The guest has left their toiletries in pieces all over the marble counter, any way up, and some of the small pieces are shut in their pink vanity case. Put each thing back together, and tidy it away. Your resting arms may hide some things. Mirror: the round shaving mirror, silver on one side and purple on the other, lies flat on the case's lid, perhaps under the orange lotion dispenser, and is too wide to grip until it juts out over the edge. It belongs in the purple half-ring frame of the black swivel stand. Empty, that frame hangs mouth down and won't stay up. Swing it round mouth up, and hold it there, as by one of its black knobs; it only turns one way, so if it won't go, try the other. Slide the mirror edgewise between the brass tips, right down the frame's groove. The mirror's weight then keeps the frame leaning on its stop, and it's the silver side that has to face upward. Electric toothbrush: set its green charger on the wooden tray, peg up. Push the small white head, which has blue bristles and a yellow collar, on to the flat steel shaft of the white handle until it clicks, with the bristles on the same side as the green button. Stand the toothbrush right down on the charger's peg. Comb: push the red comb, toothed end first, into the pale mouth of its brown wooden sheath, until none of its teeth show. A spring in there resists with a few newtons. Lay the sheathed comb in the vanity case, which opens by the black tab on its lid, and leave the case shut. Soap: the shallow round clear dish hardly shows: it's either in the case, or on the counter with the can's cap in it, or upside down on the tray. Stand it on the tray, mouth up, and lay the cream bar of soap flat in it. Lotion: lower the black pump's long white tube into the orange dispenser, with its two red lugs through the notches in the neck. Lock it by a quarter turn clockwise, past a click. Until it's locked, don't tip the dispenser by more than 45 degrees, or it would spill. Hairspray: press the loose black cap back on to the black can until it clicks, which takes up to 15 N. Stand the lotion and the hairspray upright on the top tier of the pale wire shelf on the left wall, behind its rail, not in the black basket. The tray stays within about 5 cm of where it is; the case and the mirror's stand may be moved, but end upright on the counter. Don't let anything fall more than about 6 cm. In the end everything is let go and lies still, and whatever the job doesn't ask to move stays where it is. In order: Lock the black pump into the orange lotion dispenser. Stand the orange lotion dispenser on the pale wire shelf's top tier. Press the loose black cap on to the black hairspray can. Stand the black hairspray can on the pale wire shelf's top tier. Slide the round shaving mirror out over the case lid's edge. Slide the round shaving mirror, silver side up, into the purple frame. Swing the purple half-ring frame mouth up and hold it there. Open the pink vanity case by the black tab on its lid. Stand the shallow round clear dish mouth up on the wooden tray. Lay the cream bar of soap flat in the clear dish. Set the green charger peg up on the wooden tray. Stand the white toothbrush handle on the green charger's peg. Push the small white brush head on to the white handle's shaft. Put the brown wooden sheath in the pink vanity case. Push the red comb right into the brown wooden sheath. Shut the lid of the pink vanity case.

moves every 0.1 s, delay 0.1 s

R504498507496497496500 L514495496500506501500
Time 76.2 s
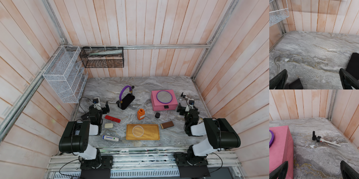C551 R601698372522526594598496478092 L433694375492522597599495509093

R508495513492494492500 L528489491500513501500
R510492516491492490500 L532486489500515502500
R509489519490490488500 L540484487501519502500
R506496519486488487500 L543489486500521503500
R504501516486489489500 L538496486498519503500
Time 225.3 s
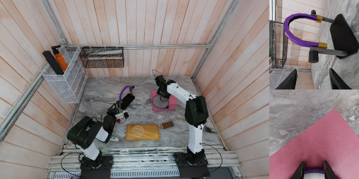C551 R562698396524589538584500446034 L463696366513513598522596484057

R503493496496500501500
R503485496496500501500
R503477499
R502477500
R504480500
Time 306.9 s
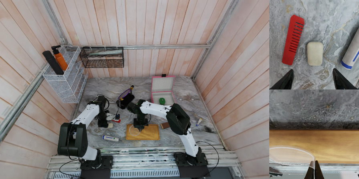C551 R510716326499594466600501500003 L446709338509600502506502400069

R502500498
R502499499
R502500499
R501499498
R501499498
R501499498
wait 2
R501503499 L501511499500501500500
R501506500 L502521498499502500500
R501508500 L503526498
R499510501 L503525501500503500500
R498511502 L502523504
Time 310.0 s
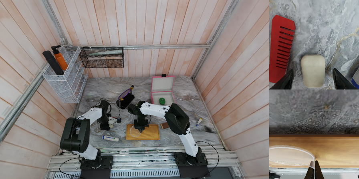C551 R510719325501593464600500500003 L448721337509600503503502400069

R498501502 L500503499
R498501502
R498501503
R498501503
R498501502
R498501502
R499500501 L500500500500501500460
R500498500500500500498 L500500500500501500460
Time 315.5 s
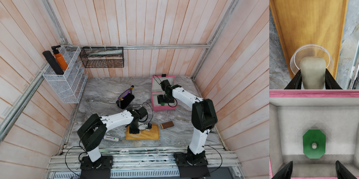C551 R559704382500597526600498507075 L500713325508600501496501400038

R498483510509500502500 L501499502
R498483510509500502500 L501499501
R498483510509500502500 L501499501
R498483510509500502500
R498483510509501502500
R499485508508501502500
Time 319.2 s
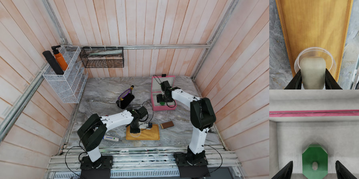C551 R558709389498593536600500506075 L502713326510599503498503400038

R501514500497500499500 L493507496498500502490
R501514499497500499500 L493510496498500502490
R501514499497500499500 L493513496498500502490
R500514499497500499500 L493513496498500502490
R500514499496500499500 L493512495498500502490
R501514499496500499500 L493509496498500502490
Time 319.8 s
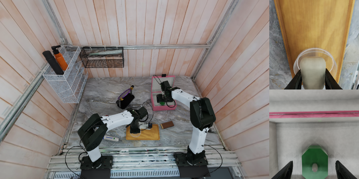C551 R558709390498593537600500506075 L502714326510599503498503400038

R500514499496500499500 L493508496498500502490
R500514499497500499500 L493511496498500502490
R500514499497500499500 L493515495498500502490
R500513499497500499500 L493516495498500503490
R500514499497500499500 L493516495497500503490
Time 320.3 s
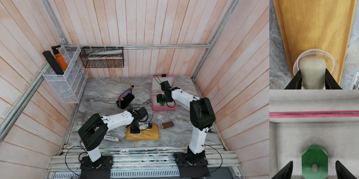C551 R558709390498593537600500506075 L502716326511599503498503400038

R500514499497500499500 L494516497
R500514498496500499500 L493515497
R500514498496500499500 L493513496
R501514498496500499500 L493510495
R501514498496500499500 L493507495
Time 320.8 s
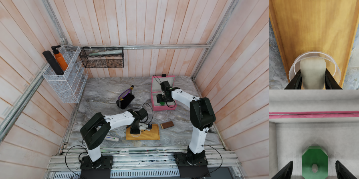C551 R558709390498593537600500506075 L502719326510599503498503400038

R500514498496500499500 L493505495
R500514498496500499500 L493505495
R500514498496500499500 L493505495
R500514498496500499500 L493505495
R501514498496500499500 L493505495
R500511499497500499500 L493505495
R500505500 L493505495
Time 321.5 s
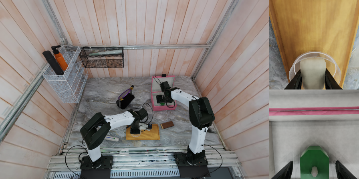C551 R558712389498594535600500506075 L502719326510599503498503400038

L494504495
L496503496
L498502497
L498502497
L498502497
L497502498
L498502498
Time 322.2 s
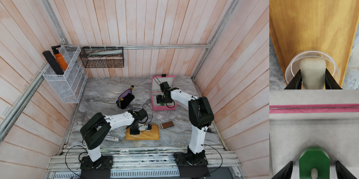C551 R558713389499594534600499506075 L501719326509600502497502400038

L498502497
L498502497
L498502498
L498502498
L498502498
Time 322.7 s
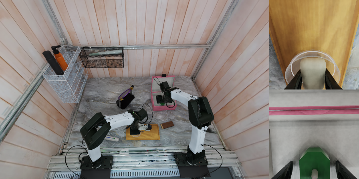C551 R558712390499594534600499506075 L501719326509600502497502400038

R500500499500500500460 L500500498500500500490
R500500499500500500460 L502498499
R500500499500500500460 L501498499500500500514
R500500500500500500460 L501498500500500500514
R500500500500500500460 L500498500500500500513
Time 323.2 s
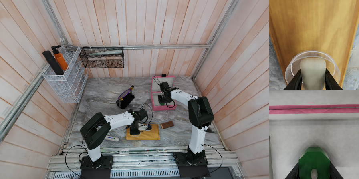C551 R558713389499594534600499506046 L501719326509600502497502400044

R500500500500500500460
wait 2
L498484500
L495469500
L497468501
R500485499 L490461500502501499500
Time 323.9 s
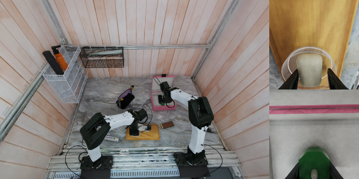C551 R558713389499594534600499506046 L499717324506600500497500400050

R500469499 L479462497502502501500
R499461499 L466473493501504505500
R499458498 L458483491502505507500
R500459494 L452494488502506509500
R500464493 L460499489501506509500
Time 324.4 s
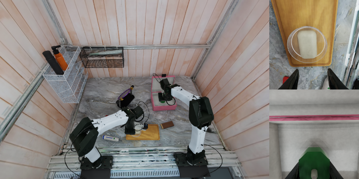C551 R558706390499595532600499506046 L490708322504600501495501400050

R495467481502500498490 L462499491502506508505
R490471469502501495490 L461499493503507508505
R487474459502501493490 L454500490503507509500
R487480463501501494490 L462498493503506507500
R490487462501502495490 L469498495502506506500
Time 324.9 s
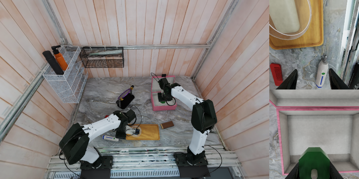C551 R555697382504595532600494507046 L475709317494600501489500401055

R492491461501504495490 L473498496502505506500
R490493455500504495490 L472499494502505507500
R490491465501503496490 L477498495502504505500
R489492466502503498490 L480498496501504505500
R490497464503504498490 L482498497501503504500
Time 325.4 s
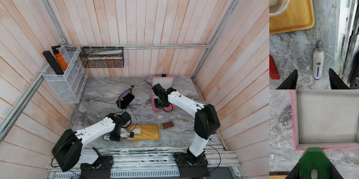C551 R549696369509595530599488507046 L466709314489599503485501401055

R488500457502504498490 L481499497501503505500
R489497466502503499490 L484499497501503504500
R489499468503504501490 L487498498501503503500
R490501467503505502490 L489498498501502503500
R487505461503505502490 L488498498501502503500
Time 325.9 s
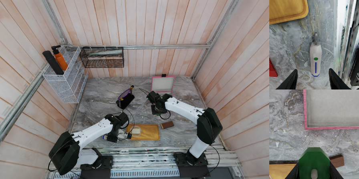C551 R543699356511595529599486505046 L462710313486599504482501402055

R487501471504503503490 L490498499501501503500
R486502473504504504490 L492498499
R486504472505505506490 L494498500
R483507467505505506490 L494498499
R485504472504503506490 L494498499
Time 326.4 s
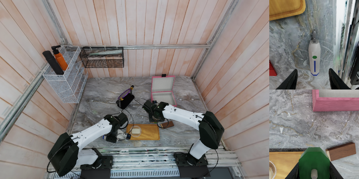C551 R537703342510595529599488504046 L461710313485599504482501402055

R484505475505504507490 L494498499
R486506477505505508490 L495498499
R485507475504504508490 L495498499
R486506477504503508490 L495498499
R489502485504504507490 L495498499
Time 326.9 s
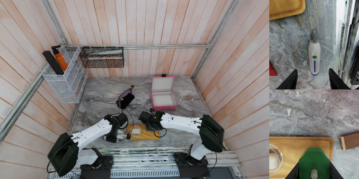C551 R531707331506595530600493502046 L461710313485599504482501402055

R494504491504503505490 L495498499
R497506496503503504490 L495499500
R500508498503502503490 L496499500
R501509498503501502490 L498500500
R500509498
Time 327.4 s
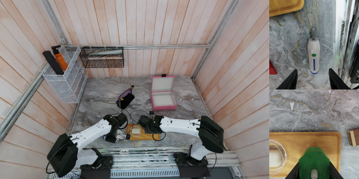C551 R528710328502595531600498499046 L459709313484599504481501402055

R500509498
R500510498
R501510498
R501508498
R502505498
